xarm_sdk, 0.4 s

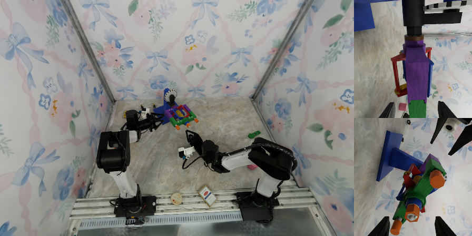R 321 18 147, 88 46 -14, -4 37 93, 51. L 425 173 166, 47 -87 -15, 7 -13 99, 47. Camera -123 113 859, 62 -3 -78, -5 -100 1
right.set_servo_cartesian([320.8, 18.3, 146.6, 98.7, 20.2, 120.5])
right.set_gripper_position(460)
left.set_servo_cartesian([425.3, 172.9, 166.1, 98.6, -0.1, 28.6])
left.set_gripper_position(430)

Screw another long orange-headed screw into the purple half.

right.set_servo_cartesian([320.7, 47.4, 163.9, 90.6, 22.3, 118.0])
right.set_gripper_position(470)
left.set_servo_cartesian([425.3, 172.9, 166.3, 98.6, -0.2, 28.6])
left.set_gripper_position(433)
